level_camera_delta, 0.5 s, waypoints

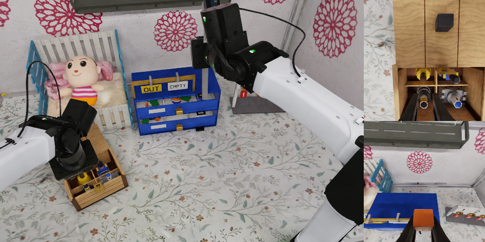R 60 406 599, -14 42 90, 99 -3 17, 22. L -273 646 396, -18 94 29, 86 1 51, 21. Camera 745, 0 76 66, 100 0 0

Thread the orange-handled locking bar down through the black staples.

R498474500509501505488 L500500500499500500501
